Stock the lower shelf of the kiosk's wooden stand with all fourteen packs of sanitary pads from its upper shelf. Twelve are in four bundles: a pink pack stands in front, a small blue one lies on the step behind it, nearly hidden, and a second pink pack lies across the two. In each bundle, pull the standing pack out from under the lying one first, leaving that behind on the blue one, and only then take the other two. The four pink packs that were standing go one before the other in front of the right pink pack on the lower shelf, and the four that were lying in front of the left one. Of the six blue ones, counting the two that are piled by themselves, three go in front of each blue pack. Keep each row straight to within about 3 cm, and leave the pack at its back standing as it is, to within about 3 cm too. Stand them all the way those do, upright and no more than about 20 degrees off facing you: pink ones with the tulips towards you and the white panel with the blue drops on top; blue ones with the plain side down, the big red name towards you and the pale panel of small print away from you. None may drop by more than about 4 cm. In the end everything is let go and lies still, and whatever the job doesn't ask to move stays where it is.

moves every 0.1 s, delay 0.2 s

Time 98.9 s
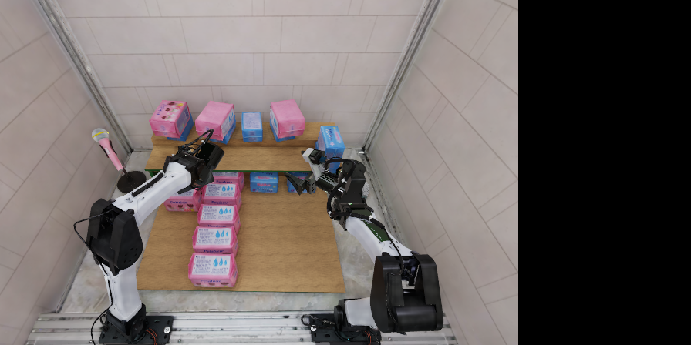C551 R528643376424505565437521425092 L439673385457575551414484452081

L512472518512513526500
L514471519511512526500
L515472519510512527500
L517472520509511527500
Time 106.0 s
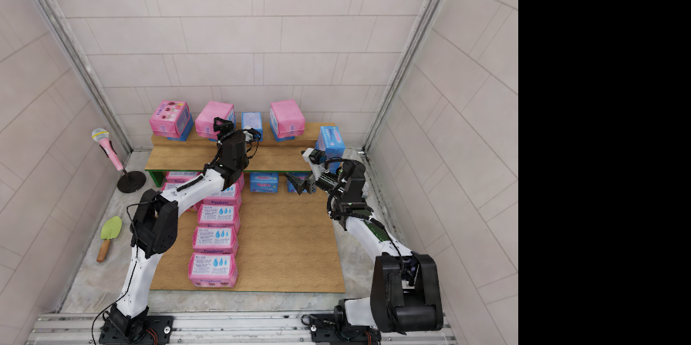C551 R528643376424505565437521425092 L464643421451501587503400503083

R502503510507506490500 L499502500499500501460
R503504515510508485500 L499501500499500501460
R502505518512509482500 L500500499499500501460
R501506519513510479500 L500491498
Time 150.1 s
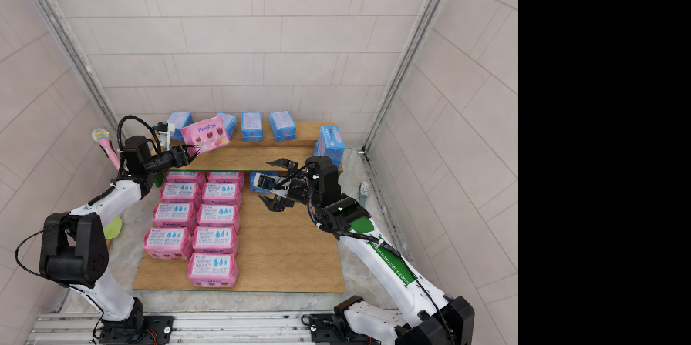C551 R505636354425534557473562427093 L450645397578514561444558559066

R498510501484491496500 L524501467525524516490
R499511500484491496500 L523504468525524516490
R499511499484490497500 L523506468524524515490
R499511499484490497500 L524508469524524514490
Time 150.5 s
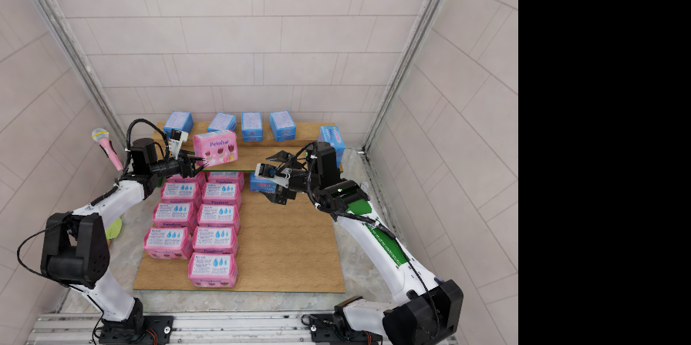C551 R505636358423543547478552417093 L458651389587521545450537578066

R499511498484490497500 L523508470524524513490
R498512497484490498500 L523508471524525512490
R498513496484491498500 L523510472524525512490
R498516496483491498500 L523510472523525510490
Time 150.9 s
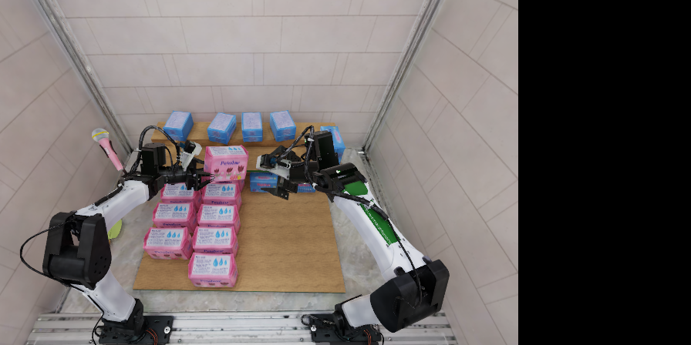C551 R506638361422550537485542410093 L465658380590530531463517591066

R497517496484491498500 L522509472521524509490
R497514494487492499500 L515501479516518505490
R496515494487492499500 L513497483515516503490
R494515494487492499500 L512495485514515503490
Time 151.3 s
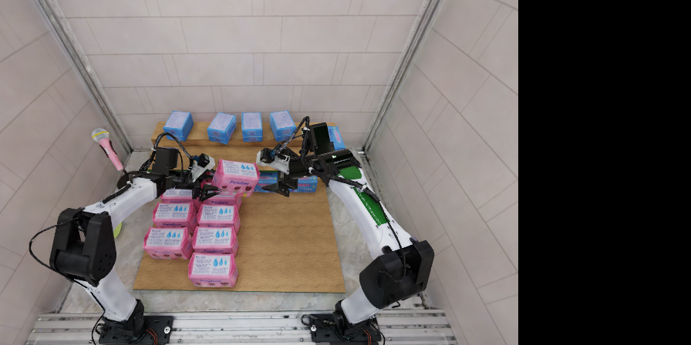C551 R506641363421556526490530405093 L472665373591539517482499598066

R494512496489493500500 L510493490511512501490
R492514495490494500500 L508493492509510500490
R491512494491494500500 L505493494507507499490
R489509495493494501500 L505492496506506499490
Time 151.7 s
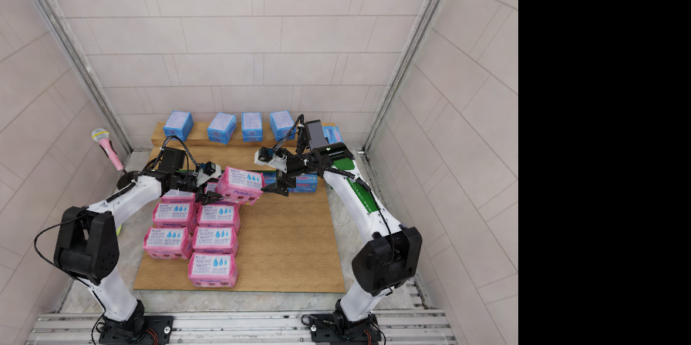C551 R504645364421559518495522403093 L475666369590542510494489599066

R489509495493495501500 L506490497506505498490
R489509493493495501500 L506489498505505498490
R487508493494495501500 L504489499505504497490
R487508493495495501500 L504489499504504497490
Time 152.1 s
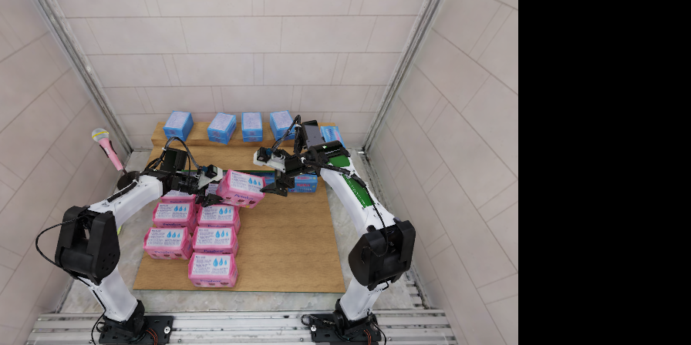C551 R503647365421560515496518402093 L476667367589544508498486599066

R487507494495496501500 L504489499504504497490
R490505494496496501500 L503489499504504497490
R492505495496497501500 L503489500504503497490
R493504496496497501500 L503489500503503496490
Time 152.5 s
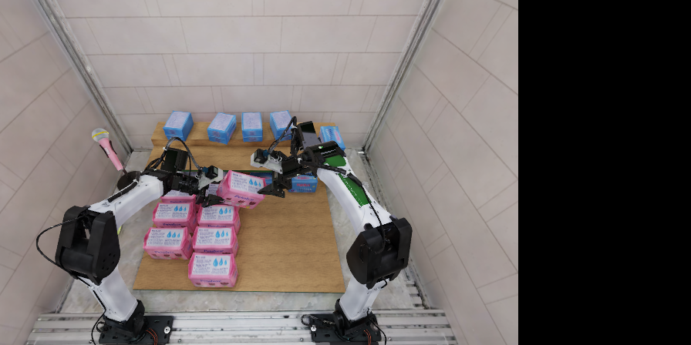C551 R501649364421560512498517402093 L476667367589545507499485599066

R493504496496497501500 L503489500503503496490
R493504496496497501500 L503489500503503496490
R493504495496497501500 L503490500502503496490
R495503495496498501500 L502493498501502497490
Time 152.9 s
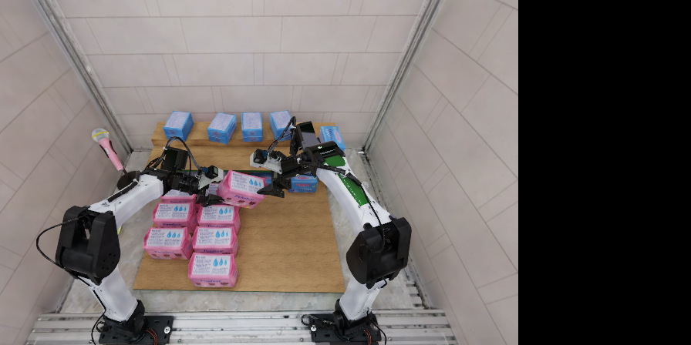C551 R501649364421560512498517402093 L476667367589545507500484599066

R497501495497498501500 L502496498
R499499497 L501498499
R499499498
hold
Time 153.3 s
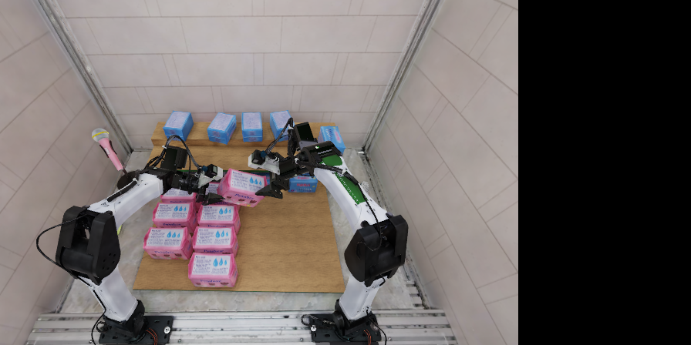C551 R500650363421560509500514401093 L477665367590542506501482598066

hold
hold
hold
hold
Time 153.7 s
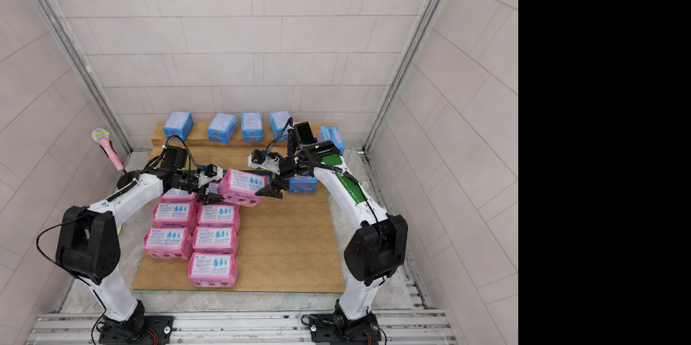C551 R499649363420560508500513401093 L477664367591542506502482598066

R497503501
R494506501
R487511503
R483515504
R483519506
R486519507500503499500
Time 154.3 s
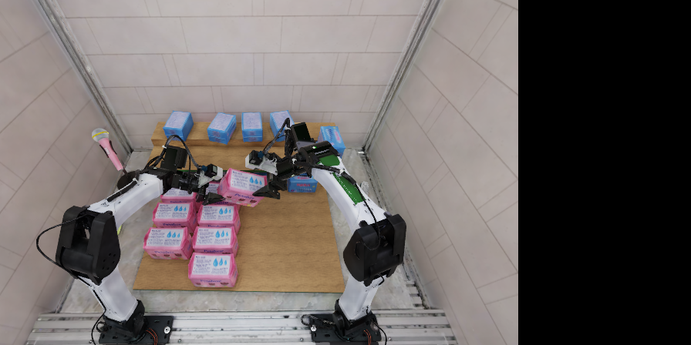C551 R498649362420559507502514401093 L477664367591542506502482598066

R490516509500504499500
R493513509501504498500
R494511509501504498500
R495512507501504498500
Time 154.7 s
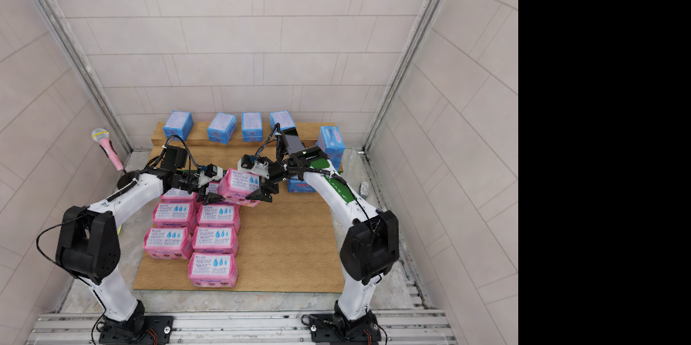C551 R491654362419559505503513401093 L477664367591542506502482598066

R498511506501504498500
R498512506500503498500
R497511507501503498500
R498510506501503498500
